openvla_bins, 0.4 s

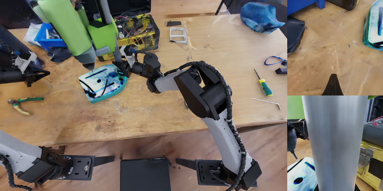R -131 -167 581, -92 -36 12, 38 -84 39, 30. L -470 -109 589, 57 -24 79, 71 62 -33, 0. Camera 557, -1 -43 -90

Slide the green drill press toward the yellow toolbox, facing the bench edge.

130 128 128 126 126 130 159 149 122 140 133 145 149 0
